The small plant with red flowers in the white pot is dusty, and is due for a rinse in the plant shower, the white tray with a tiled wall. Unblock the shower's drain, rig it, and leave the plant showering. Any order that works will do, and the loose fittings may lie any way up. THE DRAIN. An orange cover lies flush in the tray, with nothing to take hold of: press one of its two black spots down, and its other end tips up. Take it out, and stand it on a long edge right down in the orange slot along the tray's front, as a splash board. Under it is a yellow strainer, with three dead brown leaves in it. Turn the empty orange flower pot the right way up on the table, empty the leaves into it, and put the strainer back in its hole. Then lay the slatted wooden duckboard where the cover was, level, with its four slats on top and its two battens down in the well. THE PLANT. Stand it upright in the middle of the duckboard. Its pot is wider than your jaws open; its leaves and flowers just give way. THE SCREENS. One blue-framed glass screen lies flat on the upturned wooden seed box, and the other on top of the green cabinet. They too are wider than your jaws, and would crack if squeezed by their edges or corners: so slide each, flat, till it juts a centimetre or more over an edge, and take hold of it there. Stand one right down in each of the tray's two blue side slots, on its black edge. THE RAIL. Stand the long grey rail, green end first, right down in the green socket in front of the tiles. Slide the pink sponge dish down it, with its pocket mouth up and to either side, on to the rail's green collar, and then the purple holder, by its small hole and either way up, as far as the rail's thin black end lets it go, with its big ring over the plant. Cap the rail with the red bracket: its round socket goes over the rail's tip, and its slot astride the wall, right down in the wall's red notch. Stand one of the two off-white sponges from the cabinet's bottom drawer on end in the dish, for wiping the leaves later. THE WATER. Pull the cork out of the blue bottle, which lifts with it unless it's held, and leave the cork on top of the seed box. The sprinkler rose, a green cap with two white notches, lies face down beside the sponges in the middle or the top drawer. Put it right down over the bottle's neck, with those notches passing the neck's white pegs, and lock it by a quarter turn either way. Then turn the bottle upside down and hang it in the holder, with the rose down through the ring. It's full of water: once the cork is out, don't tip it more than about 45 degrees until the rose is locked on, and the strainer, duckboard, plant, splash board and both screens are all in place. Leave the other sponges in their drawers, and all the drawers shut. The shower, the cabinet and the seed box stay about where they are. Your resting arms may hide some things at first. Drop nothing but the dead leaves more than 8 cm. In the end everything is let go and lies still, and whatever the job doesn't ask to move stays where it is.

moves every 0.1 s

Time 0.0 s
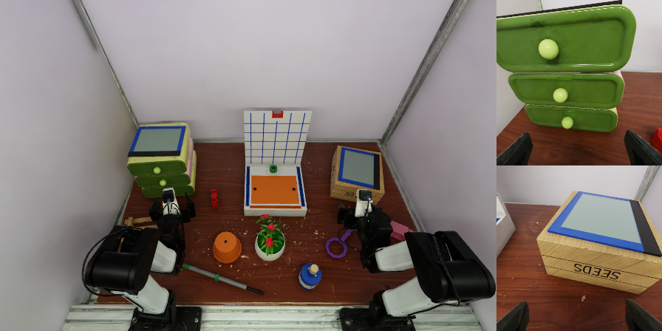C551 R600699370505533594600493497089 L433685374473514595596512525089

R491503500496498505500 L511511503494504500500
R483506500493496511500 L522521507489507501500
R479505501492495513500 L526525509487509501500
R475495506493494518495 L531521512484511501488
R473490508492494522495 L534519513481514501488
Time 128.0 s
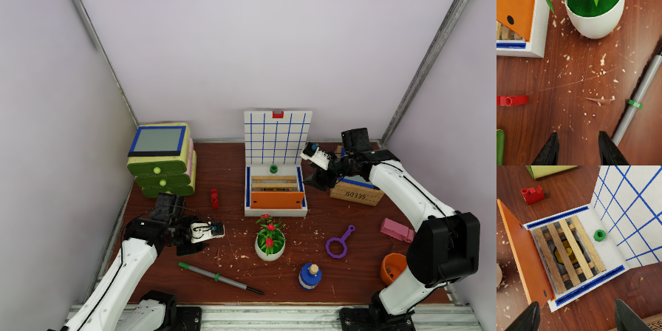C551 R551669385437568538544491589068 L471686330544585528506529404037

R519464487509510515500 L496533473489509516500
R520463487510511516500 L495533472489510517500
R517469488509509514500 L494530474489509515500
R519467487510510515500 L493530473489509517500
R521465487511510516500 L493530472489510518500
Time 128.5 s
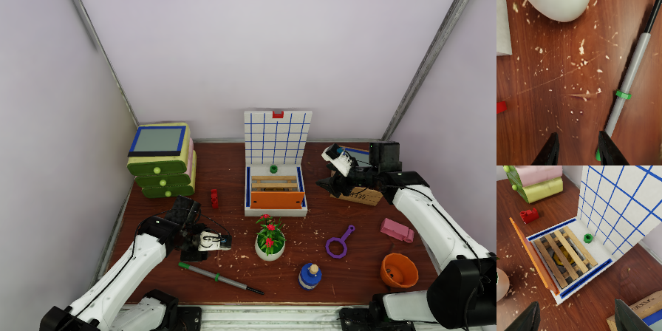C551 R561660377434554553558491581068 L473694325532593519490523403037

R518472489509508513500 L493527473490509516500
R519468487510509514500 L491528472489508517500
R520467485511510516500 L490528471489509519500
R516474487508507513500 L491525473490508516500
R516471488509508513500 L489526473490507515500
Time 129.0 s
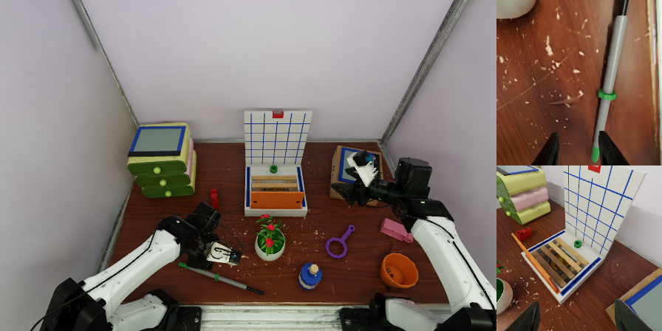C551 R571654369436539566570494571068 L474701319520597510472516405037

R514472489509506513500 L488525474490506514500
R515478486507507513500 L490526473490507515500
R511479491506505510500 L490521476491505512500
R508480494506504508500 L488515482493501509500
R508484495505503506500 L487510486495499506500
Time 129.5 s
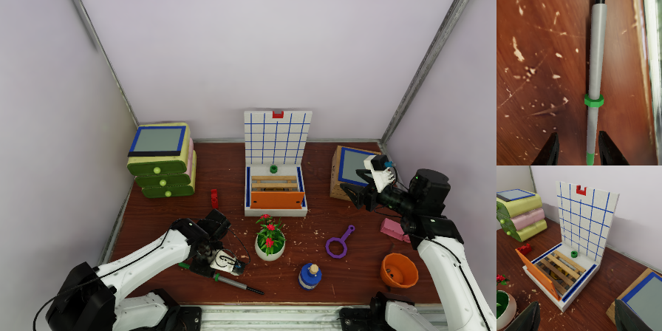C551 R576648364438526574577498564068 L474706315510599505463508407037

R510487494505504505500 L487509486495499506500
R509486494505504504500 L488509485494499506500
R507487495505503504500 L488508485494499505500
R507488496504503504500 L490507487494499505500
R508489496504503504500 L492504490496500504500
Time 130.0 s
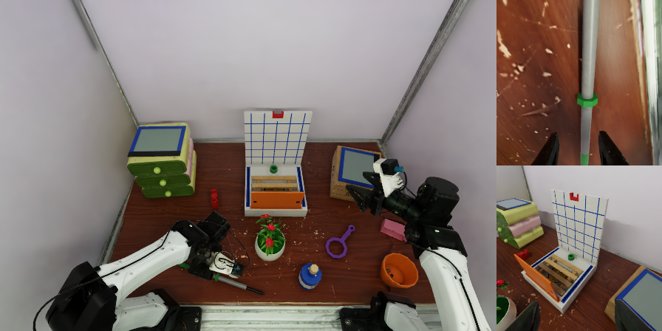C551 R579646361441521578580500560068 L472708313507600503464505407037

R508489496504503503500 L495502494497500502500
R505489497504502502500 L497501496
R503490499503501501500 L499500498
R502492501
R502493501
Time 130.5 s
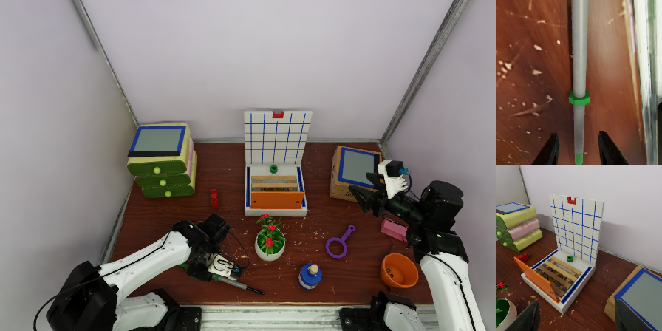C551 R581645360442519580581500559068 L471709312505600501464502407037

R502493501
R502493501
R502493501
R501494501
R501494501
R500495501
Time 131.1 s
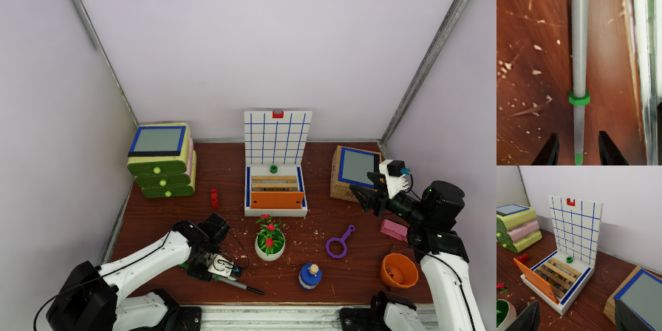C551 R581644360443518580581500558068 L471709312505600501464502407037

R500496501
R500496501
R500497501
R500497500
hold
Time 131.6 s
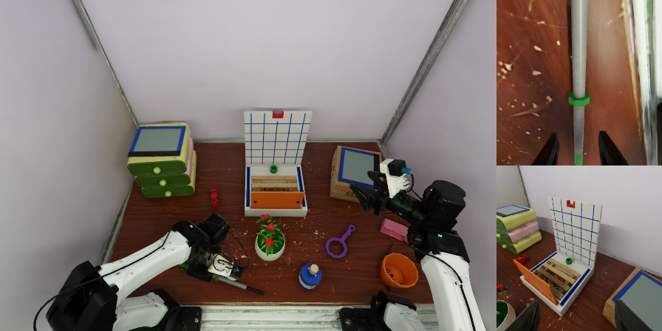C551 R581643360443517580581500558068 L471709311505600500464502407037

hold
hold
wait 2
L503508503502500500500
L505515505503500499500
L505519505503499499500
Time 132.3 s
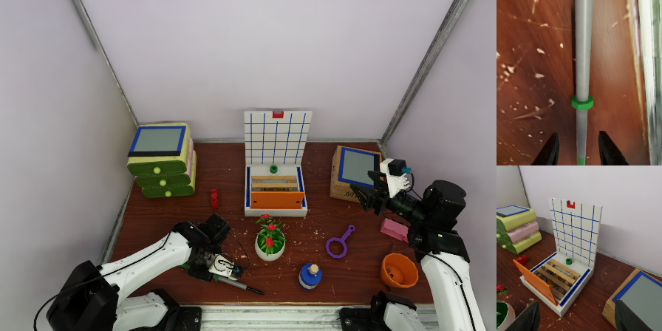C551 R581643360443517580581499558068 L472710312506600502464504407037

L503520503
L502517503501499501500
L502515502
L501514501
L500510500
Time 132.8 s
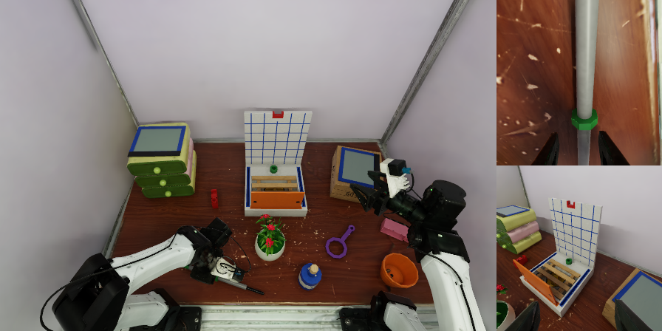C551 R581643360443517580581499558068 L473716312507600502463504407037

L498510500500499502500
L497510499
L496512497499499503500
L496510497499499503500
L497507499499499503500
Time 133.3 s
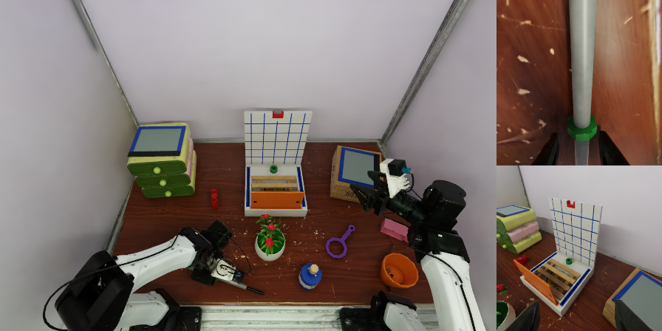C551 R581643360443517580581500558068 L472718311506600501463504407037

L498505500
L498505500
L498504500
L498504500
L497503500
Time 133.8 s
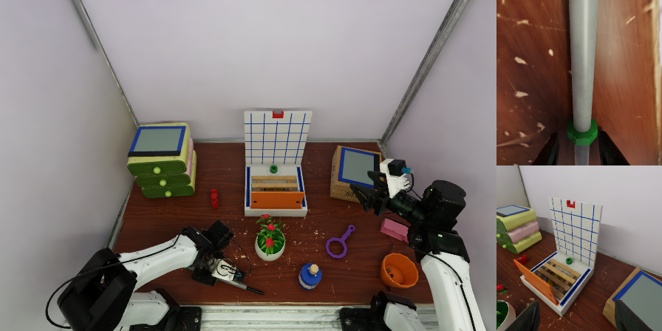C551 R581643360443517580581500558068 L472719311505600501463503407037

L497502500
L498501500
L498501499
hold
hold
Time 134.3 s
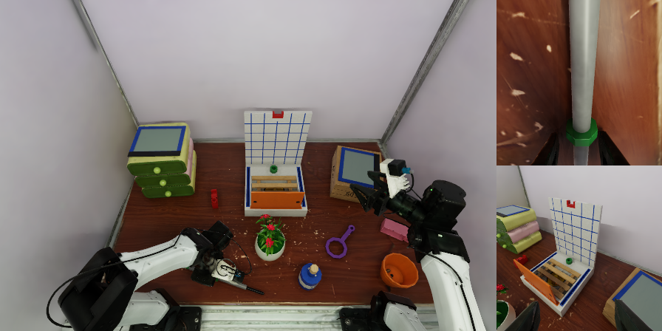C551 R581643360443517580581500558068 L472719311504600501464502407037

hold
hold
hold
L501500500500500500468
L500500500500500500468
L500500500500500500486
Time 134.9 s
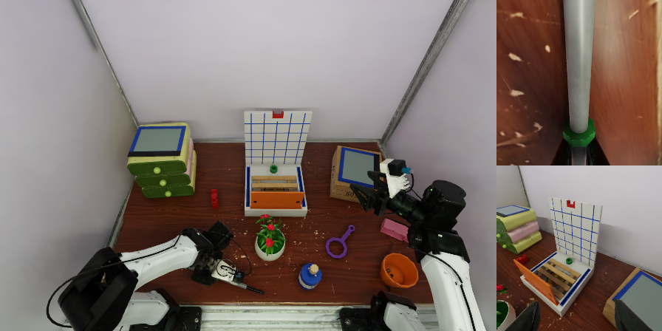C551 R581643360443517580581500558068 L472719311504600501464502407013

L500500501500500499493
L500500501500500500493
L500500500500500500493
L500487499
L499474499
L497472499502508499490
L497473502506516496490
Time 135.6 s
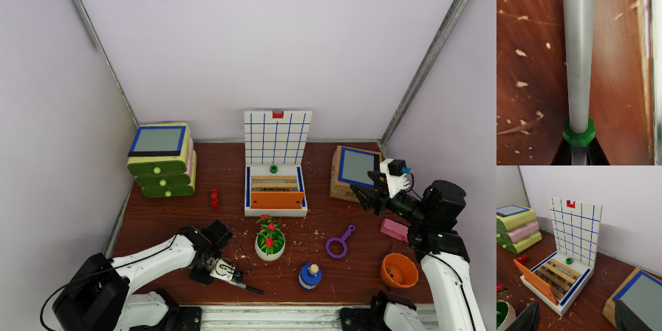C551 R581643360443517580581500558068 L471715311504600502461503408013

L496483500508523495490
L496489499509526494490
L498492500509526492490
L502491501509526490490
L513481507510523485490
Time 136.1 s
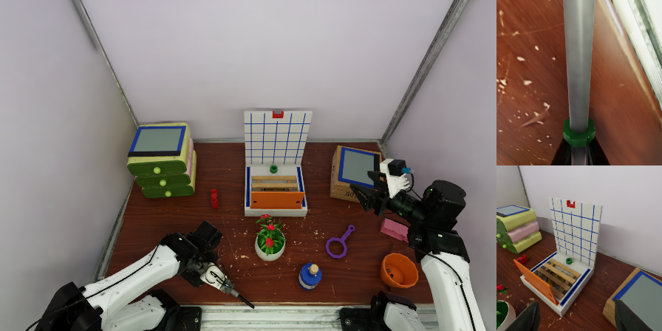C551 R581643360443517580581500558068 L469711310515598510439517423014

L521473511511520482490
L526465516510514480490
L530459521510510480490
L532453525510507479490
L532451528510504479490
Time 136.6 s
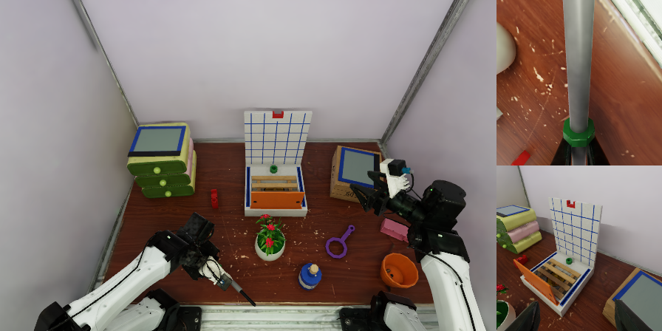C551 R581643360443517580581500558068 L476701315534593516435535432014

L530451529508501480490
L529451530507500481490
L524462523506500485490
L524462524505499485490
L524461527504496484490
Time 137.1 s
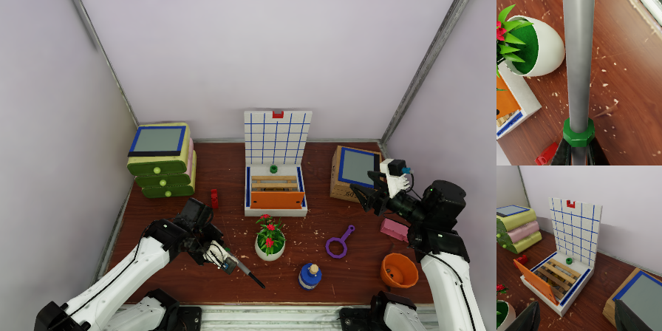C551 R581643360443517580581500558068 L483689323546586520442547433014

L526454533504494482490
L522460528505495484490
L523460529504495483490
L523460531503494483490
L526455538503493482490
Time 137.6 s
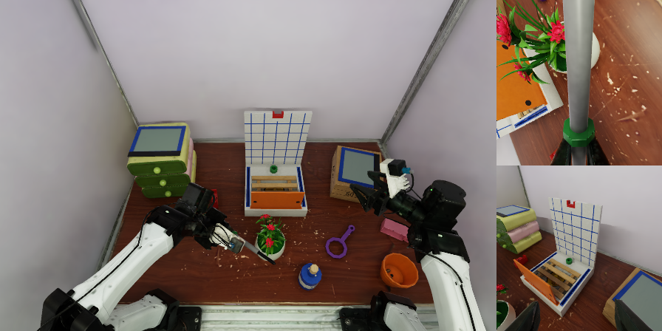C551 R581643360443517580581500558068 L489680332555580524454552428014

L522459532504494484490
L523459533504494483490
L523460535503493483490
L525457541502492481490
L521461535503494484490
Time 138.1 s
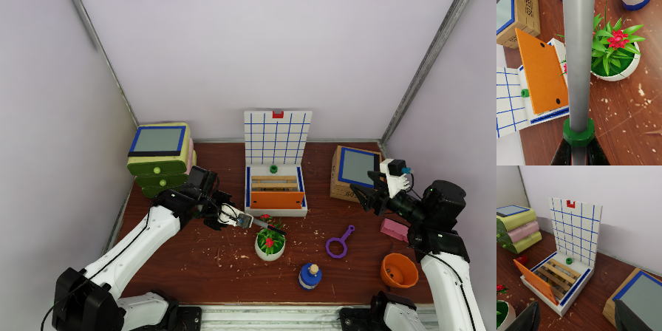C551 R581643360443517580581500558068 L496672344562574528468555423014

L521461536503494483490
L522461538503493482490
L524459544502492481490
L520463536504494484490
L520462538504494483490
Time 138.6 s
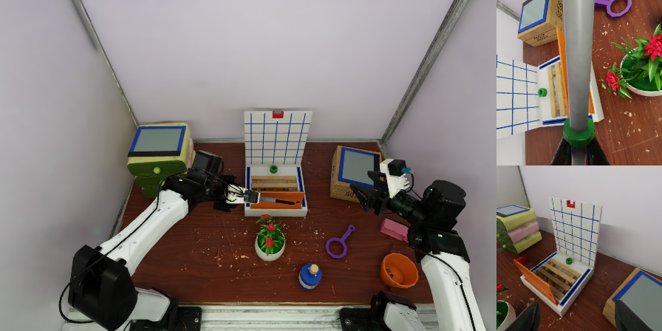C551 R581643360443517580581500558068 L502666356567567532483555418014

L521463540503494482490
L524461548502492480490
L519465539503494483490
L519466539503494482490
L520465541503494481490
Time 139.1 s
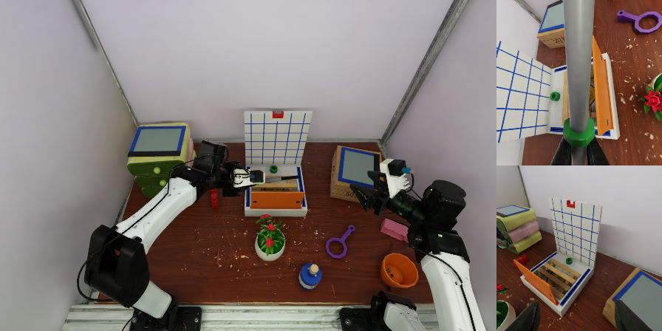C551 R581643360443517580581500558068 L508663368572560535499551414014

L524464549502493479490
L519467539504495483490
L518468539504495482490
L519467542503494481490
L521466548503493479490
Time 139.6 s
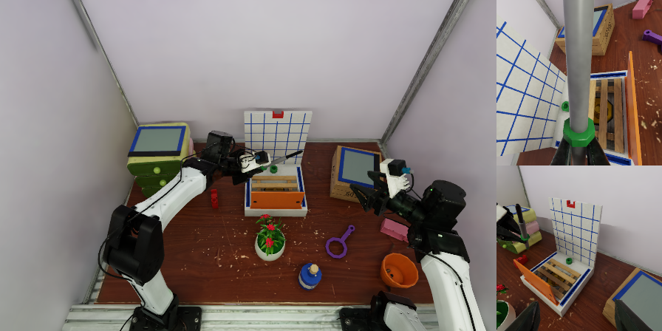C551 R581643360443517580581500558068 L515661382576552539514545412014

L521470551502493477490
L521473550501493476490
L519471544503494478490
L519470545503494476490
L520468545503494473490
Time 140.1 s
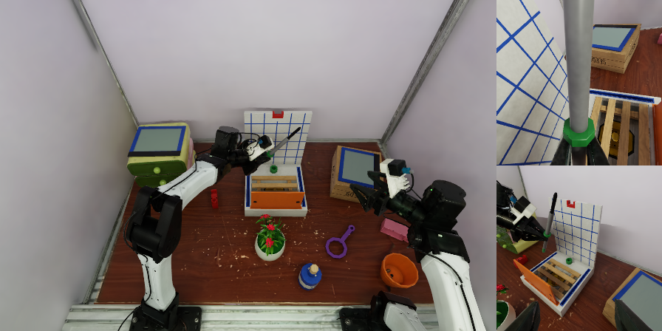C551 R581643360443517580581500558068 L521664396579543542530532410014

L516466537505495477490
L516468534504496476490
L517467533504496473490
L514464528506498477490
L513466524506498476490
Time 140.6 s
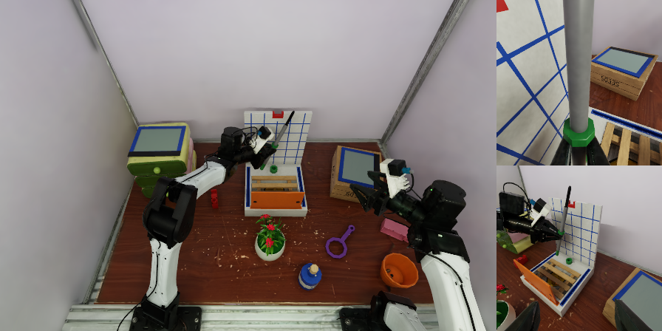C551 R581643360443517580581500558068 L527666408584528547545514412014

L513465520506499474490
L511466518507500472490
L509471514507500473490
L506475508508501480490
L503475503509501486490
